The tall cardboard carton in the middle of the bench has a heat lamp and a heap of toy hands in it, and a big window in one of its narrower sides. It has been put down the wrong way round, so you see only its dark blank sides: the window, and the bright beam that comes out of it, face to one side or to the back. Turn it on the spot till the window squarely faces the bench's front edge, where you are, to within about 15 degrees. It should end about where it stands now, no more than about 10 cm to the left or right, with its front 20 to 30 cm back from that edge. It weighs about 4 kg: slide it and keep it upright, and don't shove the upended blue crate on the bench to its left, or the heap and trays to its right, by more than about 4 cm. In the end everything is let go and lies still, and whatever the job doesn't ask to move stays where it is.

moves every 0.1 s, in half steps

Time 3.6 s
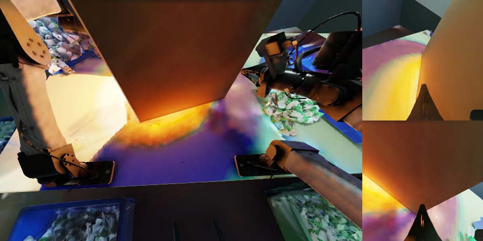C563 R546569333436538567561472574000 L436572395592528526536458417000

R478510493504486505500 L528492503510514490500
R480506493502488504500 L525490504509512492500
R483506490500490503500 L518488506513508492500
R486502492502492501500 L514486505512506494500
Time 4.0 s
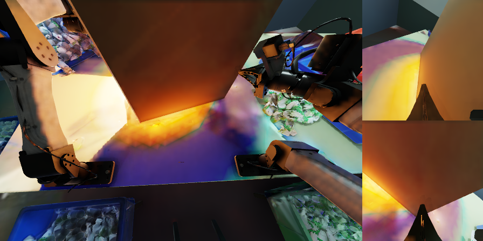C563 R545570333434537566559472575000 L438573396593527523533459415000

R489500492502492501500 L512486501508506493500
R489500492502494501500 L511486498503506492500
R489500492502494501500 L512484501508506493500
R490502493 L509488502508504493500
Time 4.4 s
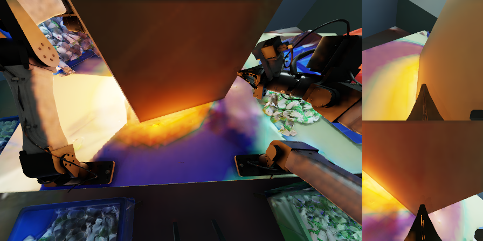C563 R544570333433537564558472576000 L439572395594525522531459414000

R495500496 L506494502504502495500
hold
hold
L501504498
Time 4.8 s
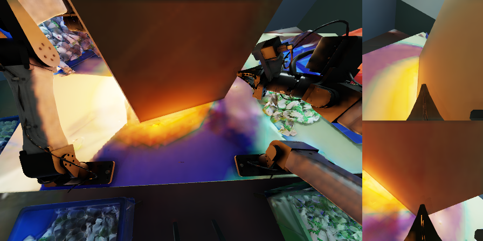C563 R543570332432536564558473577000 L439571396595523522530461413000

L500504500
L500506497
L500506497
L500504497
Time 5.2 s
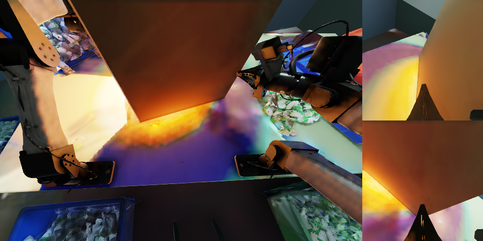C563 R543570332432536564557472577000 L439572396595523522530459414000

hold
hold
hold
hold
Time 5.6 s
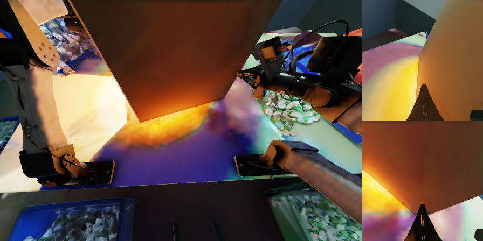C563 R543570332432536564557472577000 L439572395595523521530459414000

L500496500
L500496500
L500496500
L500494500
